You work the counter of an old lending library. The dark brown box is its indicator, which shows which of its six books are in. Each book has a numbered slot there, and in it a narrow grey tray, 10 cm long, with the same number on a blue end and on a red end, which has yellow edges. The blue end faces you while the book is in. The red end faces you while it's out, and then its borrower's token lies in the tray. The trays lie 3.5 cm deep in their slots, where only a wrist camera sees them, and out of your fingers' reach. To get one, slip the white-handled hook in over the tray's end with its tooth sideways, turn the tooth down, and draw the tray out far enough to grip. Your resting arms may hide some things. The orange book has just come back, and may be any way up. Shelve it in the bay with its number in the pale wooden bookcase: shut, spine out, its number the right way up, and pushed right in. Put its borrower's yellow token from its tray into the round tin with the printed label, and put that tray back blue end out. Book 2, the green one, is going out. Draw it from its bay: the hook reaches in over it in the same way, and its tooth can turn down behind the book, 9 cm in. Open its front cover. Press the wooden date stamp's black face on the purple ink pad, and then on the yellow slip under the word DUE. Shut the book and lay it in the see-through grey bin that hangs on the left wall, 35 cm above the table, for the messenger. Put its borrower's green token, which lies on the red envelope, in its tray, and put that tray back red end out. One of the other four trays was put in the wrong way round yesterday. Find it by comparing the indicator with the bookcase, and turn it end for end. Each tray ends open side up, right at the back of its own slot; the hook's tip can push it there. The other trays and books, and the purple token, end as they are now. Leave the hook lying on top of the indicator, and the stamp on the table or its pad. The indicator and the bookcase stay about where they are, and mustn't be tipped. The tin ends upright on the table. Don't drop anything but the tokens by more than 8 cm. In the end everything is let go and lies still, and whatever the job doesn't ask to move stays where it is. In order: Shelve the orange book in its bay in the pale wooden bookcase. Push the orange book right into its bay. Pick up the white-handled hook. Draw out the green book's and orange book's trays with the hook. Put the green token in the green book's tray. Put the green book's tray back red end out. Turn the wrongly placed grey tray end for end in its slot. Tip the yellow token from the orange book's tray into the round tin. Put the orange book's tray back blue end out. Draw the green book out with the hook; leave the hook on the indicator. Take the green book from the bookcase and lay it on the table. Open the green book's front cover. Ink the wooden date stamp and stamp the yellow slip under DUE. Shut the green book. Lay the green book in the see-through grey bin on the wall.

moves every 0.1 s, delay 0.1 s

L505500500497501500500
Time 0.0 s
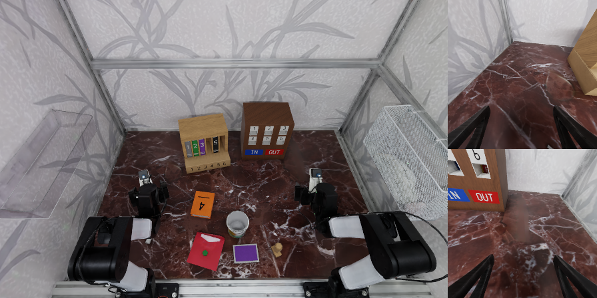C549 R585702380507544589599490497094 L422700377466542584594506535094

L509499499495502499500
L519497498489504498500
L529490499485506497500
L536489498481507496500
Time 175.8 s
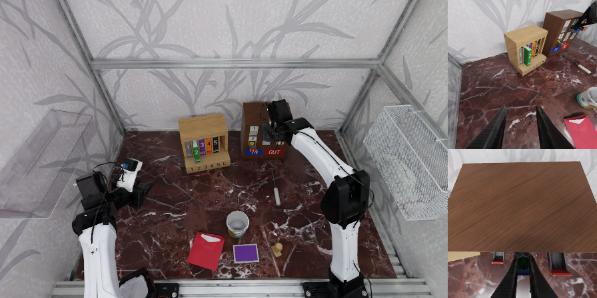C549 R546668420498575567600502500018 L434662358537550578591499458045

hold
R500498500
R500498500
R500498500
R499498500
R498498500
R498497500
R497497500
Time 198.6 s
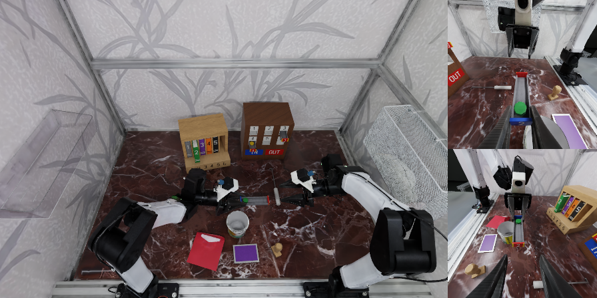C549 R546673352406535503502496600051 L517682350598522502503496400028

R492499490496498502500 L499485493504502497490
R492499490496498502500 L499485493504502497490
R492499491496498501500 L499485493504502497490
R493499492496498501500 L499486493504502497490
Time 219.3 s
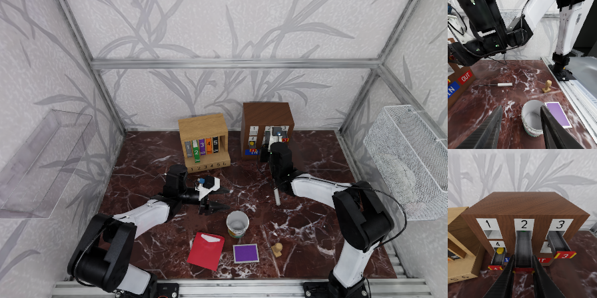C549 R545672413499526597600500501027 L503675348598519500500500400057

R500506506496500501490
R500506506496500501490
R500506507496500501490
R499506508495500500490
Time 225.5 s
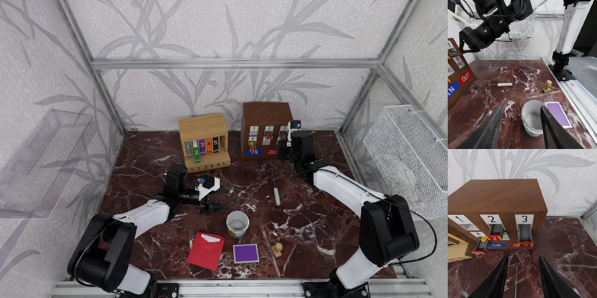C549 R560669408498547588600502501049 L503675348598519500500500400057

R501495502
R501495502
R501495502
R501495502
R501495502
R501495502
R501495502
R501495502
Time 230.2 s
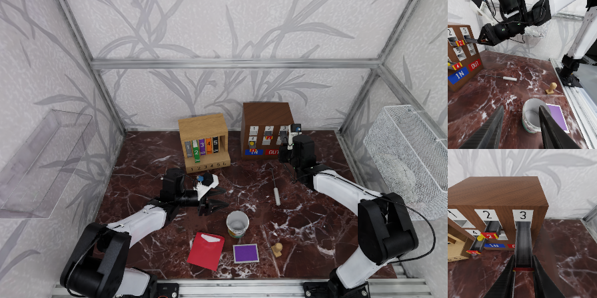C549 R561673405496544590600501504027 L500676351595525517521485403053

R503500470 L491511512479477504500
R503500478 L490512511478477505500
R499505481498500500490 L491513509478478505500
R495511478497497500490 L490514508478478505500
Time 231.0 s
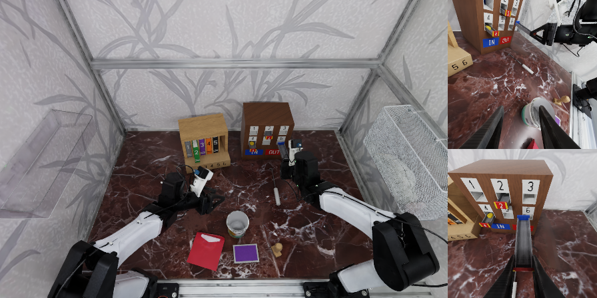C549 R558679390488548587599501513027 L494682356580544542559458431053

R477513466501482500490 L494501509488484503500
R477515463501481500490 L495501508488485503500
R477515461501480500490 L495502507488485503500
R477515461501480500490 L494502508487484503500
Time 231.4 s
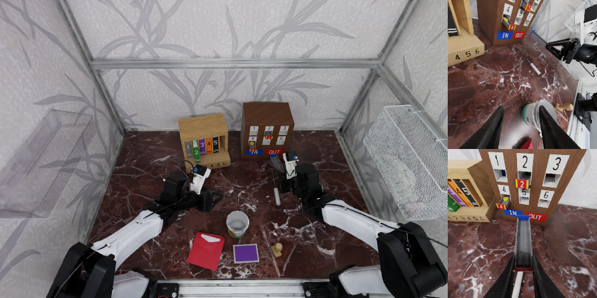C549 R553685381475550583596500529027 L492684358572551547569453446053

R478514461502481501490 L494502507488485503500
R470514468502478501490 L493503508486483503500
R463514474502476501490 L492505508485481504500
R468509483502480501490 L494505506487485503500
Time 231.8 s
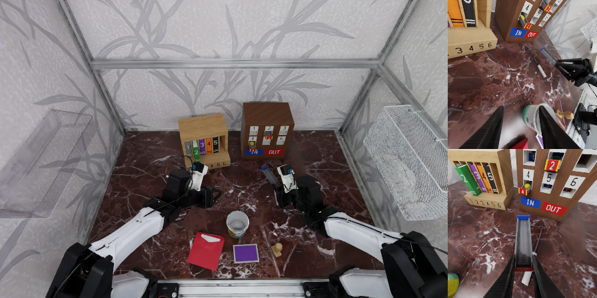C549 R546690371459549577588500547027 L490683360563558551578449463053

R465511491501481501490 L494508506487486504500
R462513498500482500490 L493512505486486504500
R458513503500481500490 L494511505486485504500
R454508506502481502490 L494509505486485504500
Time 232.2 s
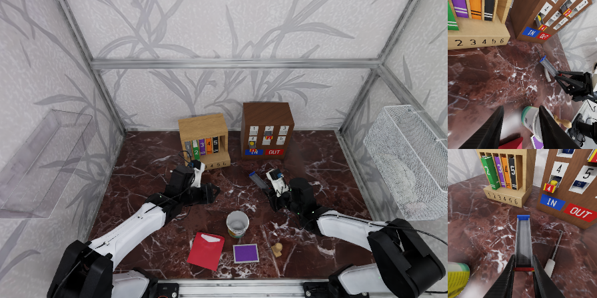C549 R536697371447552567579501562027 L488684362555566552583448479053

R453504507504481503490 L493509505486485504500
R452507506504480503490 L493509505486485505500
R453512503504480503490 L492511504486484505500
R455516501504480503490 L492511503485484505500
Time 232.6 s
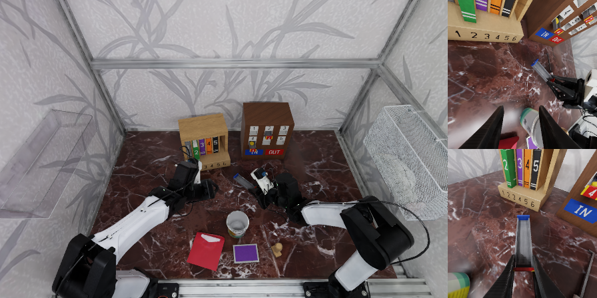C549 R524700374437550559569501573027 L487685364547572551585448494053

R458516498503481503490 L492511503486484505500
R463519496503483503490 L491511504484482505500
R469521495503486503490 L490512504482481506500
R479522494503490503490 L489513504480479506500
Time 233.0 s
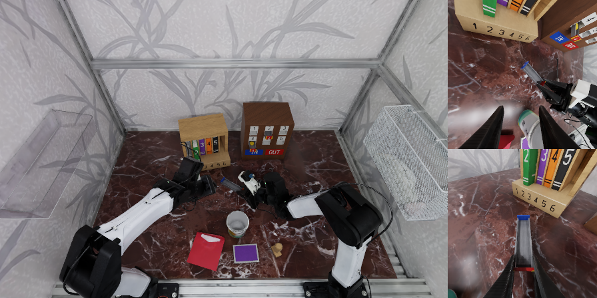C549 R512709376426548548555501584027 L485686366536580547586452517053

R487522494502493502490 L487515502479478507500
R492513495502495502490 L485516500479477507500
R494506496502497502490 L484516499478477508500
R495503495501497501490 L484516498478477508500
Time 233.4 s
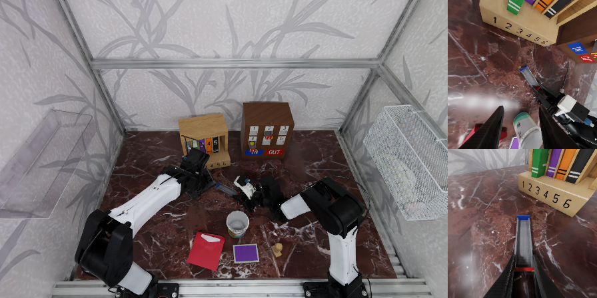C549 R509715376424547545551500586027 L483688369525589539582459541053

R496502494 L483515498478477508500
R497502494 L481515497478476509500
R497502494 L479515497477476509500
R497503493 L483513494482482508500
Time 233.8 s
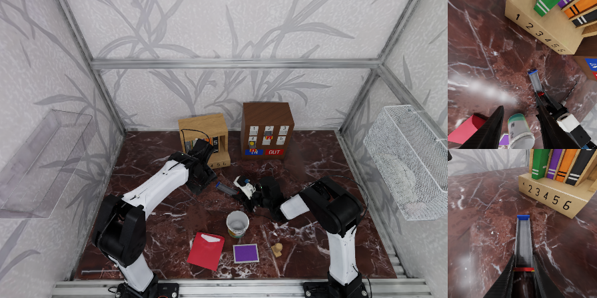C549 R509715376424546546551499586027 L481690372515595527572471563053

R497503494 L483514492483484508500
R497503494 L484513490483484508500
R497503494 L485511494484485507500
R497503494 L485512496483484507500
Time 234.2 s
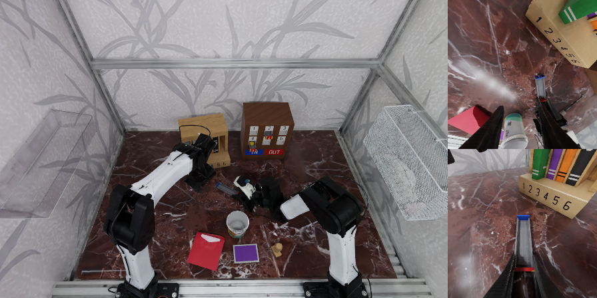C549 R509715376424546546551499586027 L479691373509598517563481575053

R497503494 L484512493482484508500
R497503494 L486511491484487507500
R498503495 L488511488486490506500
R499502496 L489509487488492506500
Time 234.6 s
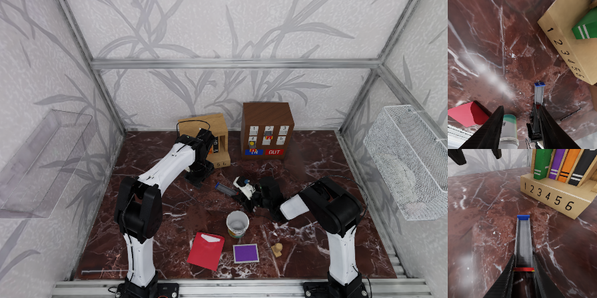C549 R508715375423546544550500587027 L477693375505600509554490584053

R501502498 L492508489490494505500
R501502498 L493508491492496504500
R502502499 L493508490492498504500
R502502499 L494508491493498504500
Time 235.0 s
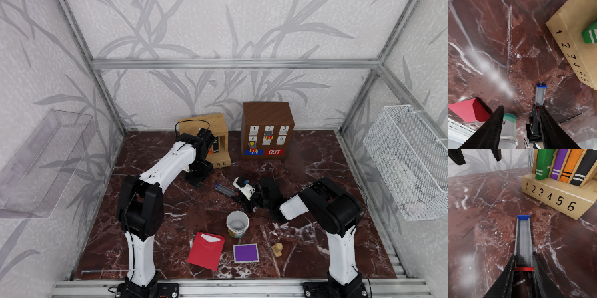C549 R508715375423546544549500587027 L476693374504600506551493586053

R502502499 L494508491493498504500
R502502499 L495508492493498504500
R502502499 L495508491493499504500
R502502499 L495508492493499504500
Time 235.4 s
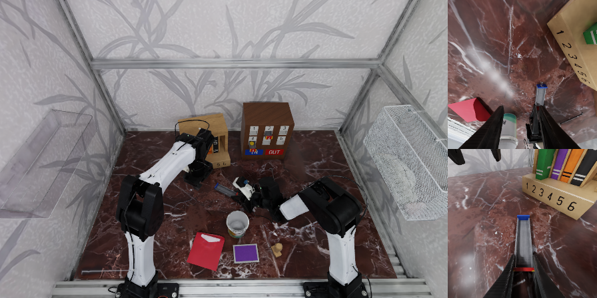C549 R508715375422546544549500587027 L476693374503600506550493586053

R502502499 L494508491494499504500
R502502499 L495508492494499504500
R502502499 L495508492494499504500
R502502499 L495508492494499504500
R501502499 L495508492494499504500
L495508492494499504500
L495507493494499503500
L496504495496499503500
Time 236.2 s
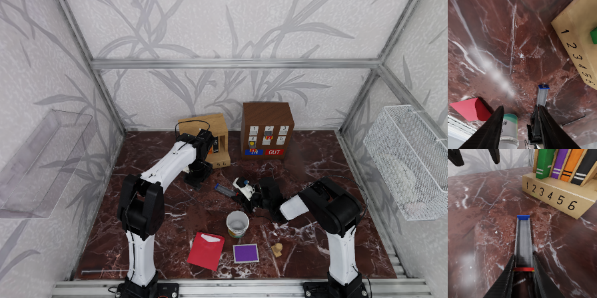C549 R508715374423546544549500587027 L475694373502600503550496586053

L497501497
L498499498
L498499499
L498499499
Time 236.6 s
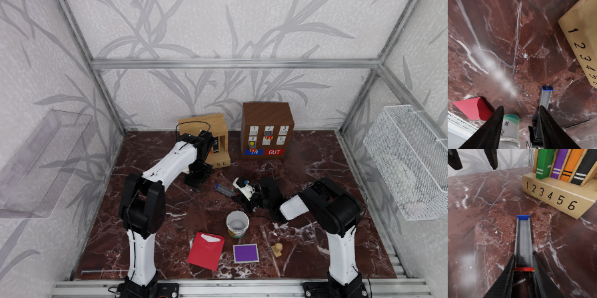C549 R508715374423546544549500587027 L475695372501600500550499587053

L498499499
L498499500
L498499500
L498499500
hold
R501501500499501500525 L498499500
R501501500499501500525
R501501500500501500522
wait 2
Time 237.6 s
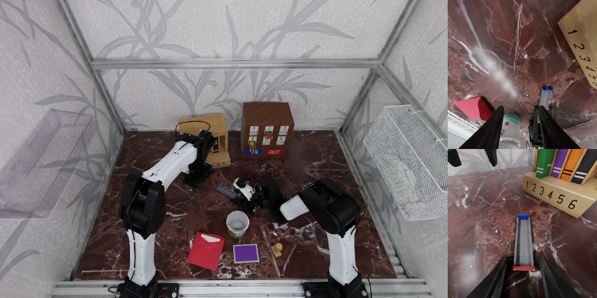C549 R509716374423546544549500587051 L475694372500600500550499587053

hold
R504496498 L508499501
R509493496 L516498503501500499500
R516487491 L530496506
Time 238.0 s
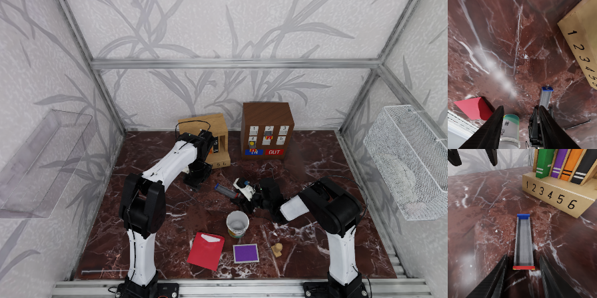C549 R509716374423546544549500587051 L475694373500600501549499587053

R522481488 L540495506502500498500
R523476488 L544494506
R524470489 L543496505501499498500
R525467486502497501500 L541498505
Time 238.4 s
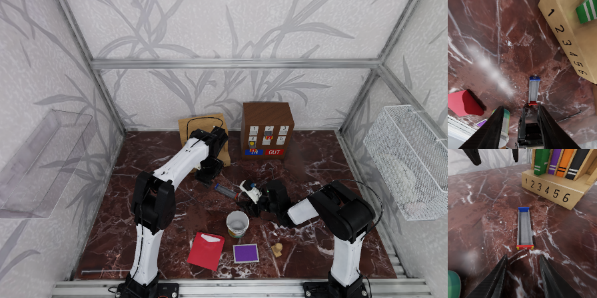C549 R517712369424548545552501586051 L489692377502600505550495587053

R522471486501497501500 L534501503
R523472485501497501500 L525509500
R522475483500496501500 L516516496497499501500
R522478482500496500500 L510518496497499501500
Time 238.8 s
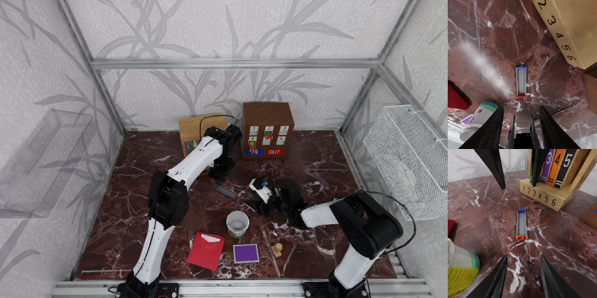C549 R525704365424547546552500586051 L498693379503600505549495587053

R513483487500496501500 L508513498
R510486488500496501500 L507513499
R509489488499496500500 L507514500499501500500
R511486489 L506516500
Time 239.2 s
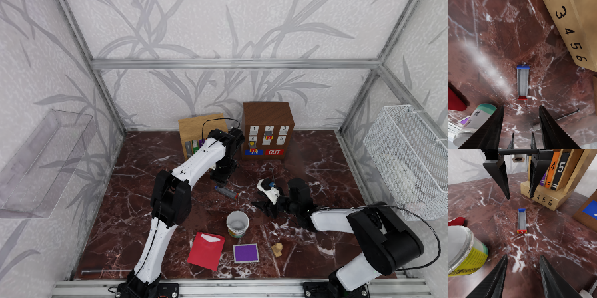C549 R530701362424547545551501586051 L499696379502600503548496588053

R509484491501497501500 L505518498
R508487491501497501500 L505517498498501501500
R507490491 L505515498
R506490492 L505514499
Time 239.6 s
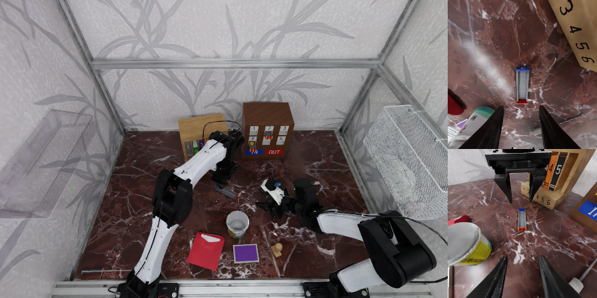C549 R533698361424547545551501586051 L499700379500600501548499588053

R505488493 L506513499
R505489493 L505513499
R503491494 L505512497
R501492495 L504509497
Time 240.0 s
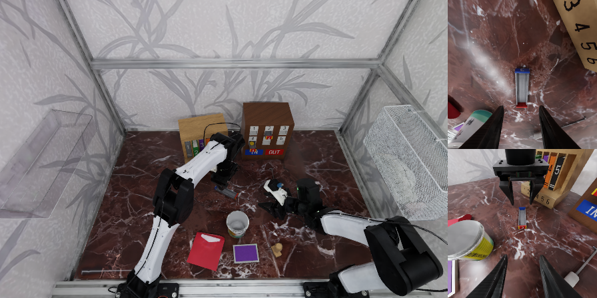C549 R534697360424547545551500586051 L499702379500600501548499588053

R500493496 L504507498
R499492497 L504506497
R499492498 L504505497
R499491498 L504505497
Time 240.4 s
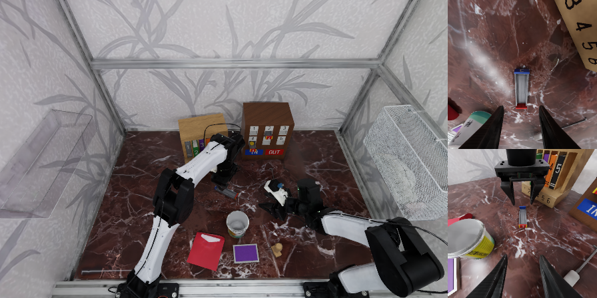C549 R535697359424548544550501586051 L499703379501600502548498588053

R499491498 L504505497
R499491498 L504505497
R499491498 L504505497
R499491498 L504505497
R499492499 L504505497
R500495499 L503505497
R500497500 L502505498
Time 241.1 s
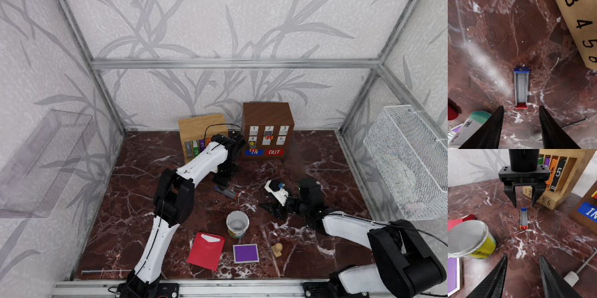C549 R535695359423546543549501587051 L500703379501600502549498587053

L500503499
L500502500
R500498501
R500498501
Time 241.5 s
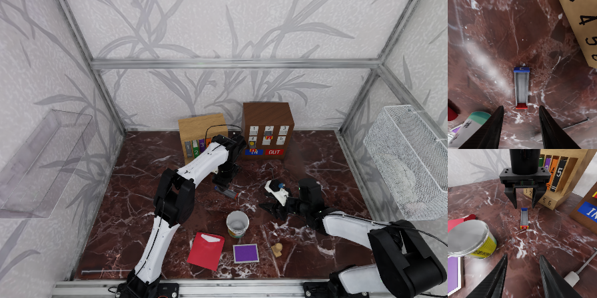C549 R535695358422546543549501587051 L500704379500600501549499587053

R500498501
R500498501
R500498501
R500498501
R500498501
R500498501
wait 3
L500503499
L500507499
L501514500499500500500
L503517501
